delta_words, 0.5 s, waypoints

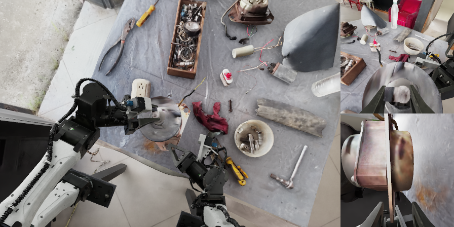R 12 783 -13, -69 24 68, 22 97 -12, 42. L -43 666 88, 92 37 11, 16 -12 -98, 34. Camera 870, 0 99 13, 100 0 0

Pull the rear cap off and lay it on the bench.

R left 1 up 1 near 1 ccw 1 L right 2 up 7 tipaway 1 cw 1 tipright 2 close 34
